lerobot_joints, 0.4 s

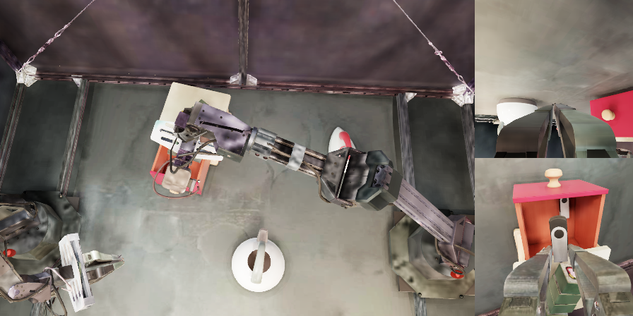R joints -17 48 -57 1 86 -96, 173 115 142, 5 22 -97, 19 96 22, 17. L joints -60 -20 68 61 56 54, -64 246 79, 29 -65 -70, 91 42 -1, 0. Camera -161 -22 1037, 34 2 -94, 5 -100 0
{"right_j1.pos": -16.9, "right_j2.pos": 48.3, "right_j3.pos": -57.3, "right_j4.pos": 1.3, "right_j5.pos": 85.6, "right_j6.pos": -95.7, "right_grip.pos": 28, "left_j1.pos": -59.6, "left_j2.pos": -20.2, "left_j3.pos": 68.0, "left_j4.pos": 61.0, "left_j5.pos": 56.5, "left_j6.pos": 54.2, "left_grip.pos": 0}

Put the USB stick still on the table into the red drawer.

{"right_j1.pos": -16.8, "right_j2.pos": 51.0, "right_j3.pos": -55.8, "right_j4.pos": 1.1, "right_j5.pos": 82.0, "right_j6.pos": -95.5, "right_grip.pos": 6, "left_j1.pos": -59.6, "left_j2.pos": -20.2, "left_j3.pos": 68.0, "left_j4.pos": 61.0, "left_j5.pos": 56.5, "left_j6.pos": 54.2, "left_grip.pos": 0}
